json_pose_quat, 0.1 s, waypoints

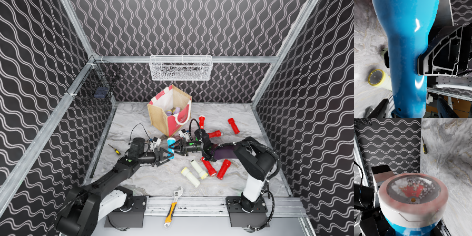R 252 81 148, 0 98 -20, -3 -20 -98, 33. L 197 90 155, 17 -93 -33, 1 -33 94, 59. Camera -130 48 891, 63 0 -78, 1 -100 0
{"right": {"position": [0.252, 0.081, 0.148], "rotation": [0.631, -0.775, 0.011, 0.008], "gripper": 0.033}, "left": {"position": [0.197, 0.090, 0.155], "rotation": [0.574, 0.814, 0.054, 0.068], "gripper": 0.059}}

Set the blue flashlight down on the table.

{"right": {"position": [0.252, 0.081, 0.150], "rotation": [0.634, -0.773, 0.009, 0.006], "gripper": 0.000}, "left": {"position": [0.206, 0.091, 0.152], "rotation": [0.562, 0.821, 0.067, 0.079], "gripper": 0.000}}
